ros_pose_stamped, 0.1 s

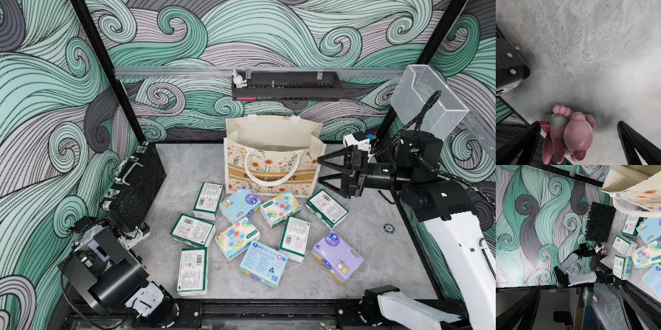R 231 -113 430, 28 94 -21, 12 -25 -96, 93. L 172 476 28, 18 2 -98, -63 -77 -13, 93. Camera -125 66 880, 64 0 -77, 0 -100 0
right_pose: {position: {x: 0.2314, y: -0.1128, z: 0.4301}, orientation: {x: -0.775, y: 0.042, z: -0.150, w: 0.612}}
right_gripper: {position: 0.0930}
left_pose: {position: {x: 0.1722, y: 0.4757, z: 0.0280}, orientation: {x: -0.937, y: 0.339, z: -0.080, w: 0.039}}
left_gripper: {position: 0.0932}

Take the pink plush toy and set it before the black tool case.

right_pose: {position: {x: 0.2314, y: -0.1128, z: 0.4301}, orientation: {x: -0.775, y: 0.042, z: -0.151, w: 0.612}}
right_gripper: {position: 0.0938}
left_pose: {position: {x: 0.1674, y: 0.4677, z: 0.0248}, orientation: {x: -0.936, y: 0.342, z: -0.078, w: 0.024}}
left_gripper: {position: 0.0938}
